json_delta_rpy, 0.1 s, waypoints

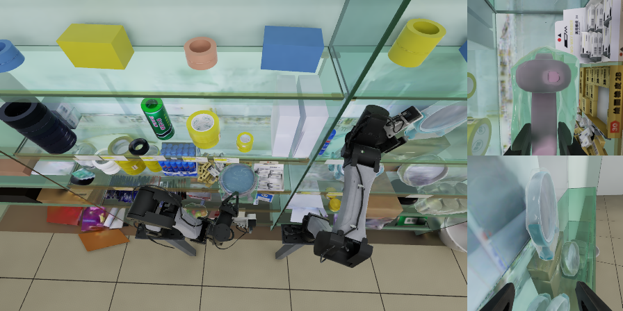R 241 -517 421, 38 -90 -19, -92 -36 -13, 61. L 113 -11 139, 92 -38 -3, -3 0 -100, 28. Camera -198 -26 971, 52 3 -86, 4 -100 -2

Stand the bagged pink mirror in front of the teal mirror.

{"right": {"position": {"x": -23.4, "y": 27.7, "z": -10.7}, "rotation": {"roll": 2.6, "pitch": 1.5, "yaw": 3.4}, "grip": 0.68}, "left": {"position": {"x": -19.2, "y": -6.4, "z": 15.4}, "rotation": {"roll": 0.4, "pitch": -0.1, "yaw": -4.9}, "grip": 0.00}}
